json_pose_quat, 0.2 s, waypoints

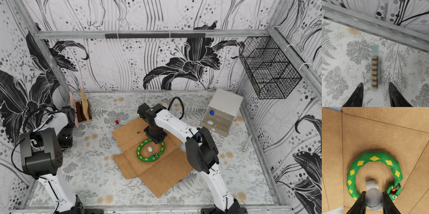R 339 -12 73, 2 3 -100, -69 -73 -4, 24. L 312 467 66, -17 47 -87, 94 34 0, 39. Camera -117 -38 910, 63 0 -78, -1 -100 0
{"right": {"position": [0.339, -0.012, 0.073], "rotation": [0.017, -0.929, 0.369, -0.005], "gripper": 0.024}, "left": {"position": [0.312, 0.467, 0.066], "rotation": [0.208, -0.555, -0.792, -0.148], "gripper": 0.039}}

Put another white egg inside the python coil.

{"right": {"position": [0.340, -0.010, 0.032], "rotation": [0.005, -0.924, 0.382, 0.000], "gripper": 0.019}, "left": {"rotation": [0.209, -0.555, -0.792, -0.148], "gripper": 0.040}}
